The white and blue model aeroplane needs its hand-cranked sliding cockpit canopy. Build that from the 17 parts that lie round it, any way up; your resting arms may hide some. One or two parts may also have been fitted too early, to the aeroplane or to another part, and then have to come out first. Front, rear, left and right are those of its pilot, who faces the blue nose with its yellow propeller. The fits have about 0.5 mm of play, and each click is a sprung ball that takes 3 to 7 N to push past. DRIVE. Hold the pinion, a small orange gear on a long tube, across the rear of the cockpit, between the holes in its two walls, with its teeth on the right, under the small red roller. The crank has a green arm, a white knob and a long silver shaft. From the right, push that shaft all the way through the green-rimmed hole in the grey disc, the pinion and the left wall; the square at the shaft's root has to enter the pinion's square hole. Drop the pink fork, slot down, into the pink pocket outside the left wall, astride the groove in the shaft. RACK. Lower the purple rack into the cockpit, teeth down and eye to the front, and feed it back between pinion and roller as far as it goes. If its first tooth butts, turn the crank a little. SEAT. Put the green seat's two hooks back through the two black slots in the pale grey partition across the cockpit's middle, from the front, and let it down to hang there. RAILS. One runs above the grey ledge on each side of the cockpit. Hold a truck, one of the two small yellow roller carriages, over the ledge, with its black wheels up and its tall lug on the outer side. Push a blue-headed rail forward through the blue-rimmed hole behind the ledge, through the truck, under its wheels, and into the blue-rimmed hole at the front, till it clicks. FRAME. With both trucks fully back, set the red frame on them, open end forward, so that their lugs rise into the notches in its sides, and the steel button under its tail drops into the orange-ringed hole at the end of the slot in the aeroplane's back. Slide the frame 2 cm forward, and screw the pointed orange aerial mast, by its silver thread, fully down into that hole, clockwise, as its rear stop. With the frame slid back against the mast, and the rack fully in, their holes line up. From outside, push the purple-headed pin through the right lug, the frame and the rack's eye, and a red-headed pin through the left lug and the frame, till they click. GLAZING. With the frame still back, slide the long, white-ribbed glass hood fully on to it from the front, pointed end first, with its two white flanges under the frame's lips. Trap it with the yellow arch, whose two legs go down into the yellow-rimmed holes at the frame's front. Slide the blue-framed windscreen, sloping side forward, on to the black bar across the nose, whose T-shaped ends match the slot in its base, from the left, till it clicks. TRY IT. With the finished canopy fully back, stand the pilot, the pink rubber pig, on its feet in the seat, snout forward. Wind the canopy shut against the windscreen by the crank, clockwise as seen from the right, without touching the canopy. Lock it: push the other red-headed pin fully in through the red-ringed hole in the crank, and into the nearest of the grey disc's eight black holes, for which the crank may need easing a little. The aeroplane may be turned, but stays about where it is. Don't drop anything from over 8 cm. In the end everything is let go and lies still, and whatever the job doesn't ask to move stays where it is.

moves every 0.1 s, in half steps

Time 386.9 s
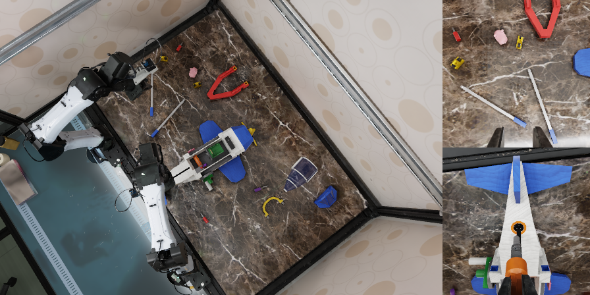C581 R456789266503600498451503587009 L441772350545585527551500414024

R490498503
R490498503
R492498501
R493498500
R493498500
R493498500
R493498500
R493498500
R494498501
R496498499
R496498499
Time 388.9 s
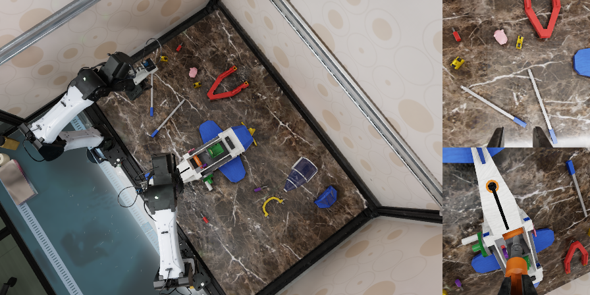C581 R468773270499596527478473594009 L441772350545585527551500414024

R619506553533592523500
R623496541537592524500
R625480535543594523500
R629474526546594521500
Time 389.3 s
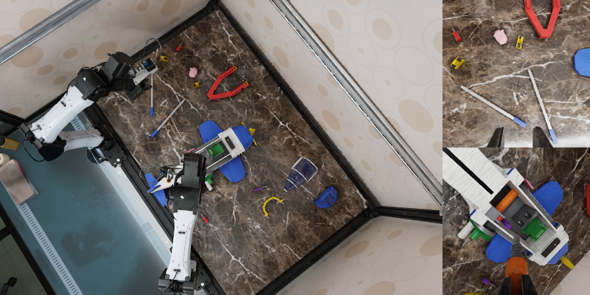C581 R489777273506593537525463589009 L441772350545585527551500414024

R631474520548592522500
R635478511549592521500
R638476503552592520500
R638472493553592518500
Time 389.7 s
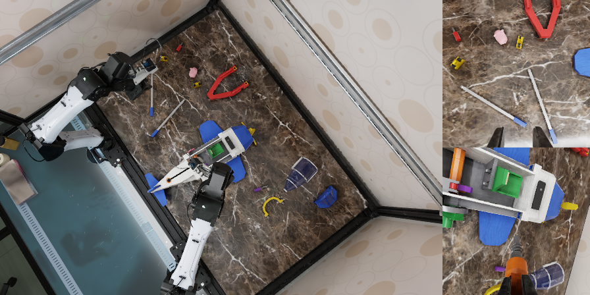C581 R510779271518587545565455561009 L441772350545585527551500414024

R638466486557590516500
R639462474561590514500
R638460466562588513500
R634458454565588509500
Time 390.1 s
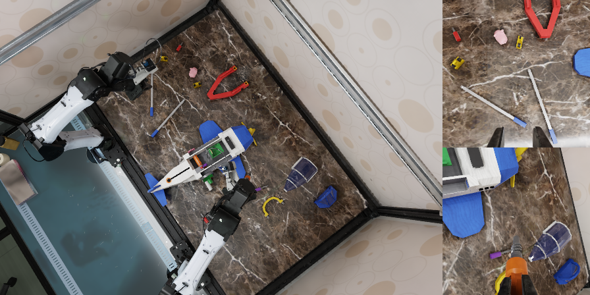C581 R531779263534580550587454516009 L441772350545585527551500414024

R633454445566586508500
R628454432568586505500
R626450423570586501500
R618448410573584498500
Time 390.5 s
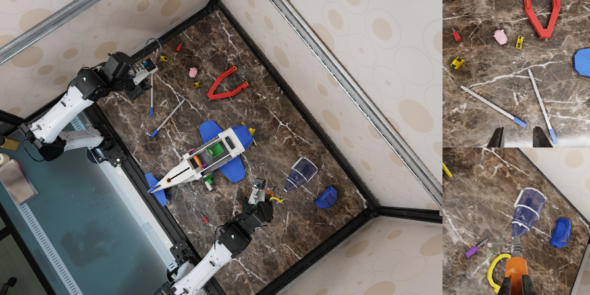C581 R550780248552571548585461465009 L441772350545585527551500414024

R614444402573582494500
R607442392574582489500
R599440386577580486500
R585456379576576480500
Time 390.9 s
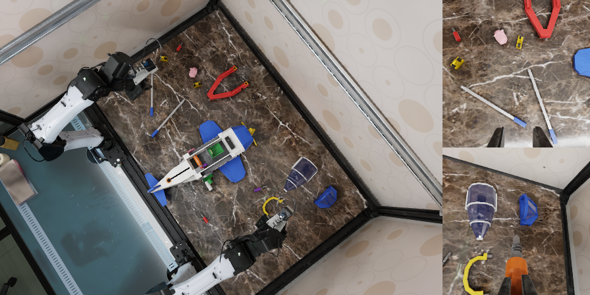C581 R564779229570560539561478424009 L441772350545585527551500414024

R574470373575574478500
R556516408562556475500
R544550445547538475500
R533578482534520473500
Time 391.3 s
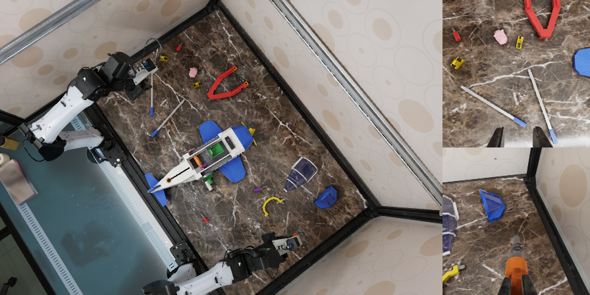C581 R569793213580553528536496407009 L441772350545585527551500414024

R531590498524510473500
R532588501518506471500
R534576500517506466500
R538544502517506463500
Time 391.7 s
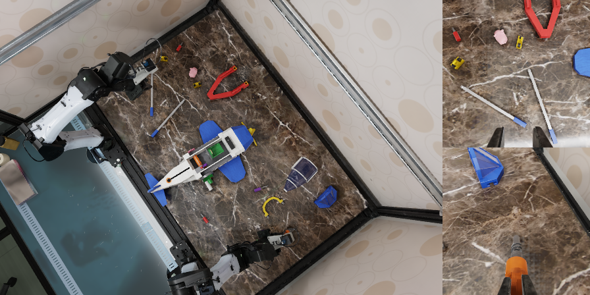C581 R568822213577557528535499406009 L441772350545585527551500414024

R538518502516506460500
R539480504516504460500
R530482499513504468500
R520482497510504475500
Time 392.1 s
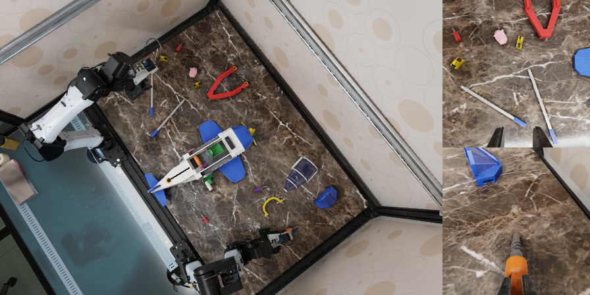C581 R572827214583548530534499406010 L441772350545585527551500414024

R513486495510504480500
R507484493509504484500
R506482492507504487500
R504480491507504490500
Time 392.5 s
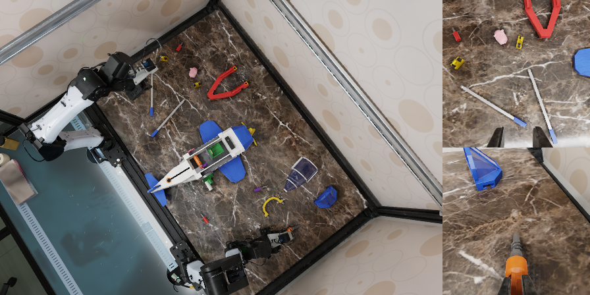C581 R573828214584544530534499406009 L441772350545585527551500414024

R504480491507504490500
R504480491507506490500
R503480492507506490500
R503480492506506492500
R503480492506504492500
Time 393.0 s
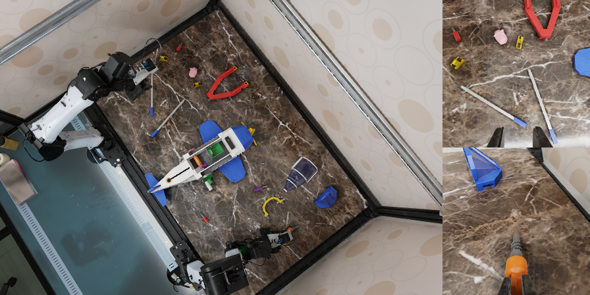C581 R572828214584544531534499406009 L441772350545585527551500414024

R503480492504504491500
R503480492504504491500
R504480491504504491500
R504480491504504491500
R504480491506504492500
R503480492506506492500
R503480492506506492500
R504480491504504491500
R504480491504504491500
R503480492504504491500
R503480492504504491500
R504480491504504491500
R503480492504504491500
R503480492506506492500
R503480492506506492500
R504480491504504491500
R504480491504504491500
R503486492504504491500
R504490491504506491500
R504494491506506492500
R501498491506506492500
R501502491506504492500
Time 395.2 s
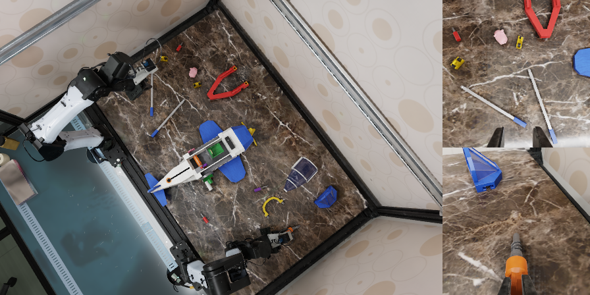C581 R573828214585543531534499406009 L441772350545585527551500414024

R500506490505504493500
R498508489503504495500
R500500500500500500500
R500500500
